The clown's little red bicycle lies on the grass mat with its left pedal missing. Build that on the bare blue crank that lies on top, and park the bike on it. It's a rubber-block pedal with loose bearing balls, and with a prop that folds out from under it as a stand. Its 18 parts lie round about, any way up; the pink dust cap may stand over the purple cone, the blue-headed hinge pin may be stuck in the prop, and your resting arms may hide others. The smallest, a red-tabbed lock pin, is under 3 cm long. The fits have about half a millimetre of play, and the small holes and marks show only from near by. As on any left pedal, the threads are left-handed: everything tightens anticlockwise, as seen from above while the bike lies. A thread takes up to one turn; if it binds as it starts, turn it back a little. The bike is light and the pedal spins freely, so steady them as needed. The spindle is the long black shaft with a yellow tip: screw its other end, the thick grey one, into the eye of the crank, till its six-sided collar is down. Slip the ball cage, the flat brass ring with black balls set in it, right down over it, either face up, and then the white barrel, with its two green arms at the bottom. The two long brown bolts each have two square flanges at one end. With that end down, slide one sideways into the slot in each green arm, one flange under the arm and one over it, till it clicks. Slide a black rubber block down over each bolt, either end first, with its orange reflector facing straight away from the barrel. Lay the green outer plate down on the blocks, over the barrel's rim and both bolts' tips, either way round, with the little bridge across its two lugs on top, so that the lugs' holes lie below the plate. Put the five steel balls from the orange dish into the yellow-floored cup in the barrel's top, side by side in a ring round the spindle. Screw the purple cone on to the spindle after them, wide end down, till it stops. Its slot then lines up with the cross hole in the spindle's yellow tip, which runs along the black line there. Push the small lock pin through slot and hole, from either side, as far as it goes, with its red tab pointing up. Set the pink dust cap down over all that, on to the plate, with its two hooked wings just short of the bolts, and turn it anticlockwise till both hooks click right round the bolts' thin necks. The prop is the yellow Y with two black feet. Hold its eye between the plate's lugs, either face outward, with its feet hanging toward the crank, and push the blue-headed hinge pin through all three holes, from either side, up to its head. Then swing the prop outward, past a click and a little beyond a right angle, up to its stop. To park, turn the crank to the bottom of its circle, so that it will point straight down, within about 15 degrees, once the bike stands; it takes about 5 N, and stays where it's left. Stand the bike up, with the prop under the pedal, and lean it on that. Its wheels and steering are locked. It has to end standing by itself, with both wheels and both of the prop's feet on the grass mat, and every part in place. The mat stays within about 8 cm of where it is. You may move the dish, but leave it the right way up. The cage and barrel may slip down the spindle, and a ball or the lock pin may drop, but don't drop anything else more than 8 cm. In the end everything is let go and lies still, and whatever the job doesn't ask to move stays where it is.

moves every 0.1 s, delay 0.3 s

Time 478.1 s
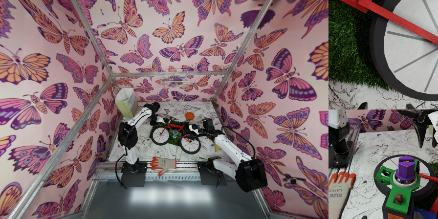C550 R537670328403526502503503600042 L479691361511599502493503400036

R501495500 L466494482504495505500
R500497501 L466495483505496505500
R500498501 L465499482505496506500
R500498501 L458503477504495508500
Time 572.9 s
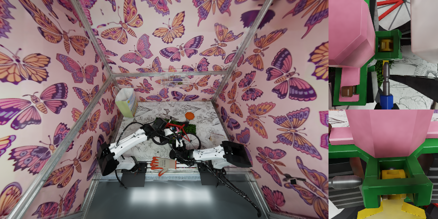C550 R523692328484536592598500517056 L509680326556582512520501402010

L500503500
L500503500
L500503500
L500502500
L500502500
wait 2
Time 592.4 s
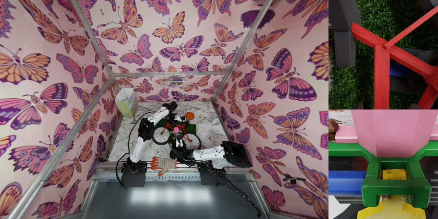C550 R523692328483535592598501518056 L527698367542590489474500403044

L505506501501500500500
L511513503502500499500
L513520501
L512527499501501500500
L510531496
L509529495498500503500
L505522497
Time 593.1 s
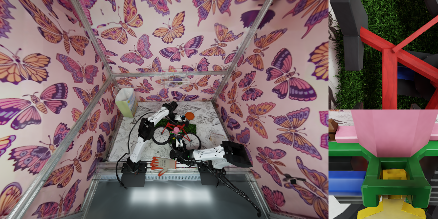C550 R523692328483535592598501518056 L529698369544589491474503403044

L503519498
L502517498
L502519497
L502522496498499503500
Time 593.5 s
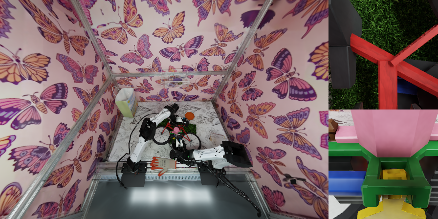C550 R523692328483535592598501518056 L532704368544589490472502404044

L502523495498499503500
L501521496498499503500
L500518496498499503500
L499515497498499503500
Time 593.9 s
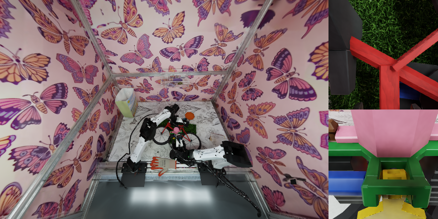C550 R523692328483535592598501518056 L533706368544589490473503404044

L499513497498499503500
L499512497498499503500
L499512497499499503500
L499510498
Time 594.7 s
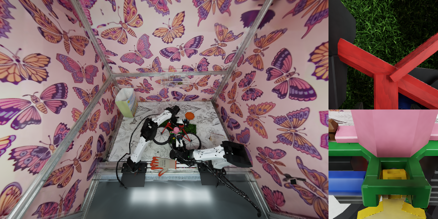C550 R523692328483535592598501518056 L533709366543590489473501404044

hold
hold
hold
hold
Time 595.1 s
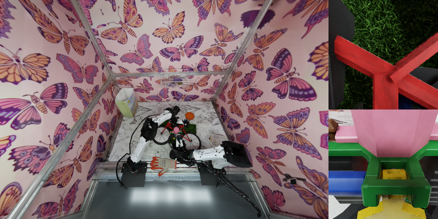C550 R523692328483535592598501518056 L533710366542590489473501404044

L500499500500500500460
L500498500500500500460
L501498500500500500475
L500499499500500500484
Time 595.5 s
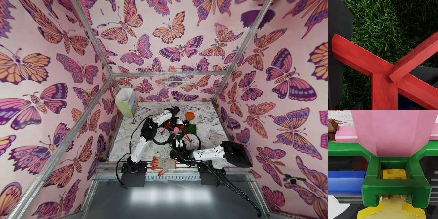C550 R523692328483535592598501518056 L533711366541590489473501404035

L500499499500500500483
L500498500500500500483
hold
hold
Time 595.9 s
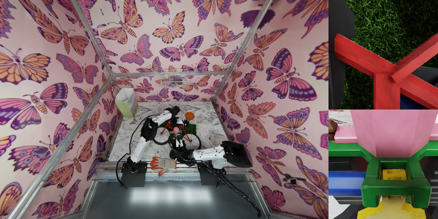C550 R523692328483535592598501518056 L533711367541590489473501404018

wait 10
R503502499499501498500
R507504498498503497500
R506503496497503497500
R504502494497503497500
R504502493497503497500
R504502492497504497500
R505502490496503496500
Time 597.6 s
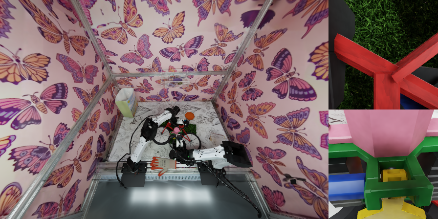C550 R524692328486537592599500515056 L533711367541591490473501404018

R505502488494502496500
R506501486493501496500
R506500484492500496500
R506500482491499496500
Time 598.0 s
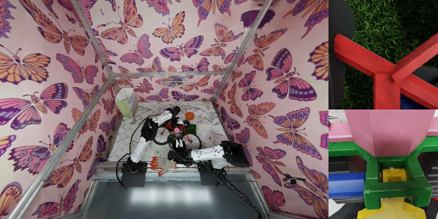C550 R524692326490540591599499512056 L534710366541591490472501404018

R507499481490499496500 L498500501
R508496480488499495500 L498500501
R508493479487499495500 L498500501
R508485478484499495500 L498500501
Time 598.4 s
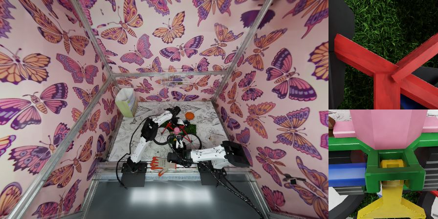C550 R524691324491544590599499510056 L534710366541591489472501404018

R508478477483498496500
R505467480481498498500
R503458485481498499500
R501451495481499500500
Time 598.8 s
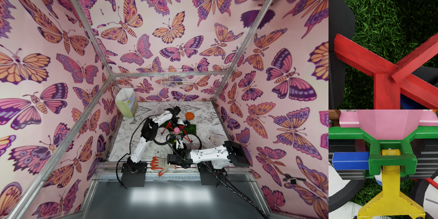C550 R525689319493552585599496510056 L534710366541591489472501404018

R500447505482500501500
R503459508489500501500 L502501498
R506472507496499500500 L505501495
R507484504 L505500494
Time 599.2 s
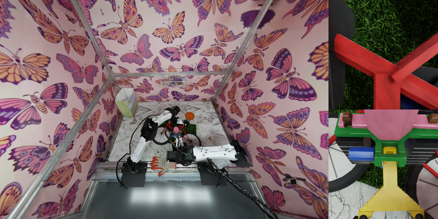C550 R523679315494572569599498512056 L532710367541591489473501404018

R506487504 L505500494
R505486504 L505500494
R504486504 L504500495
R503486505502500502500 L503500496
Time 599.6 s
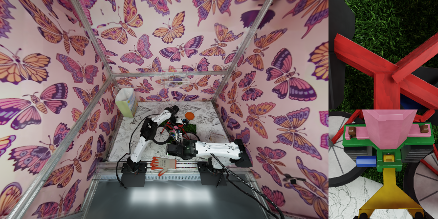C550 R523674316494577563599499512056 L531711368541590490475501403018

R502488505503500502500 L502500497
R501491505503501502500
R500493505504501502500
R499495505503501501500
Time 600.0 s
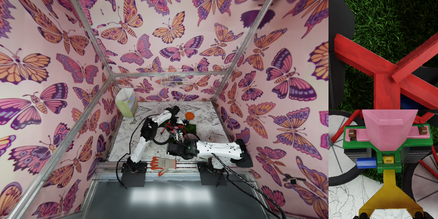C550 R524673315494578562599498513056 L532711367541590490474501403018

R499496505503501501500
R499497504503501500500
R499498503503501500500
R500499503
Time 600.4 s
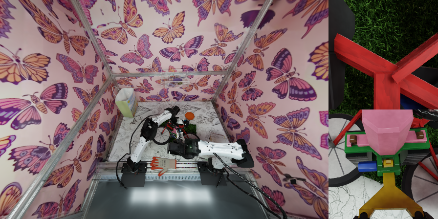C550 R524671315492578562599499513056 L533711367541590489474501403018

R500500502
hold
hold
hold
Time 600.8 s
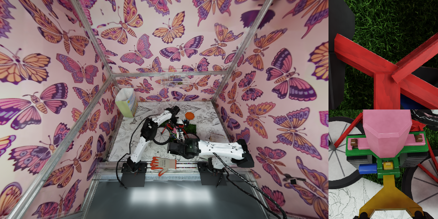C550 R524670316493577563599499513056 L533711367541590489474501403018

hold
R499502501
R499502501
R499502500
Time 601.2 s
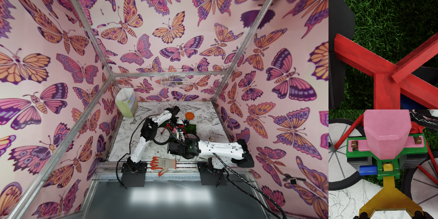C550 R524670316493576564599499513056 L533711367541590489474501403018

R499502500
R500502500
R500502500
R500502500
R500502500
R500502500
R500503500
R500503499
R500503499
R500503499
R500503499
R500502499
R500502499
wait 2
R502503498499505499500
R505504498499511499500
R499503497499516499500
R495503497498518498500
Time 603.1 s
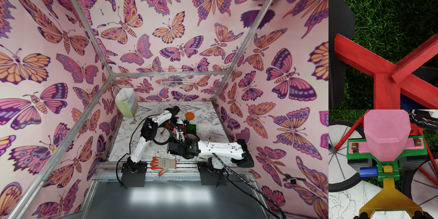C550 R524670317493576565599499512056 L533711367541590490474501403018

R498502497497514498500
R497502498497514499500
R497501498497513499500
R495501498497513499500
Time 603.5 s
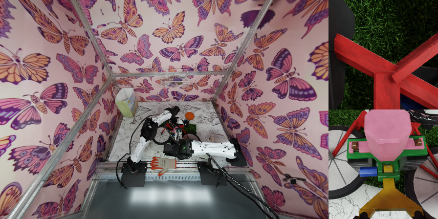C550 R521671317501575566600499499056 L533711367541590490474501403018

R499501497497510499500
R500501498497509499500
R499501498497509499500
R496502499497510499500
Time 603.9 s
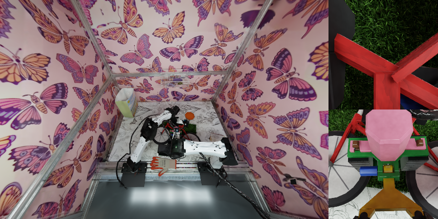C550 R518671317509575566599499487056 L533711367541590490474501403018

R496502499496510499500
R498502499496508499500
R500501499496505499500
R502501498496503499500
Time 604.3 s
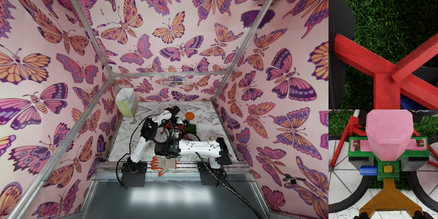C550 R517671317515574565598500478056 L533711367541590490474501403018

R502501498496502500500
R501501498496502500500
R501501498496501500500
R502501498496501499500
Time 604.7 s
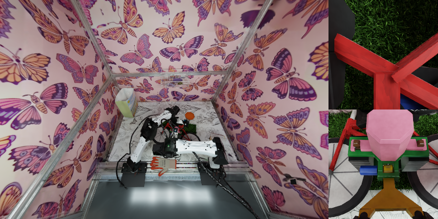C550 R516671317518574565597500474056 L533711367541590490474501403018

R502502498496501499500
R502502498497500499500
R502503497
R502503497
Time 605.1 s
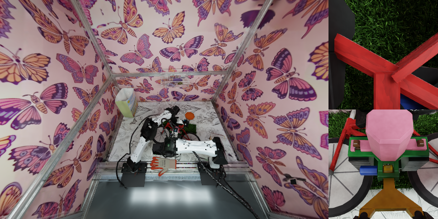C550 R516671318518575564596500473056 L533711367541590490474501403018

R502503497
R502503498
R502503498
R502502498498500499514
R502502498498500499514
R502502497499500499510
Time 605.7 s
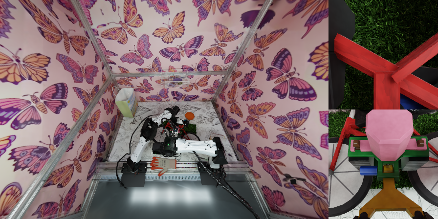C550 R516671318518576563596501472056 L533711367541590490474501403018

R500502494
R499502494
R499501495
R500501495
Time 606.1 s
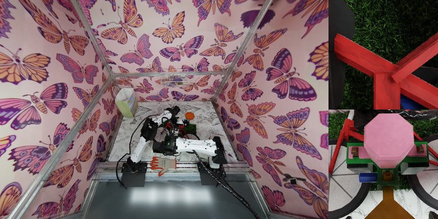C550 R516671319519576562596500471069 L533711367541590490473501404018

R500501496
R501501498
hold
hold
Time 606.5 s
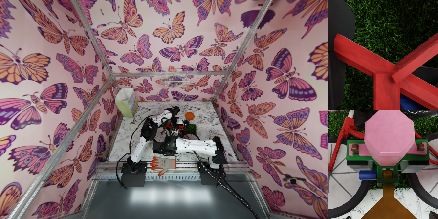C550 R516671318519576562596499472070 L533711367541590490473501404018

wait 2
R500500493500502501500
R500501486500503501500
R500494480503496500500
R500487478507489499500
R509477480510483500500
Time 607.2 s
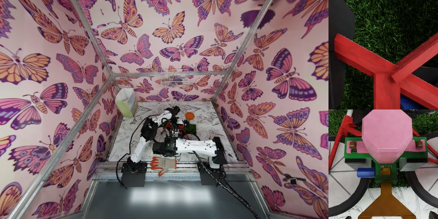C550 R516672317519576562596499472070 L533711367541590490473501404018

R520466486513480501500
R528456492515479504500
R528453496516478506500
R530459498517477505500
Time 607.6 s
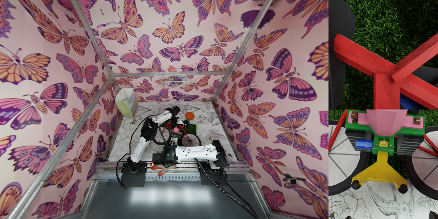C550 R517672308515574566598495483070 L533711367541590490473501404018

R530466499517477504500
R520474502514483504500
R516477503514485505500
R514481504513486505500
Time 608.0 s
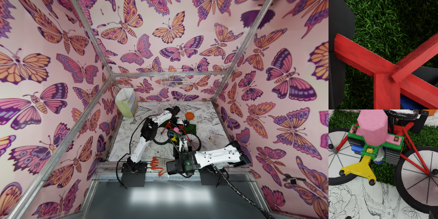C550 R526662304499567574600499502070 L533711367541590490473501404018

R515484502513485505500
R511482503510489506500
R508483504509491506500
R506487505509492505500
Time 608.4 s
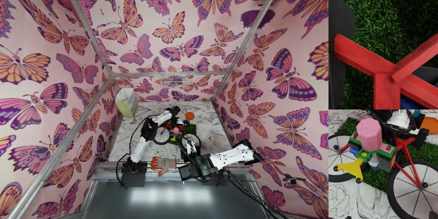C550 R536658302484558580598498522070 L533711367541590490473501404018

R506490504509492505500
R506488504508492506500
R504487504507493507500
R504488504507493506500
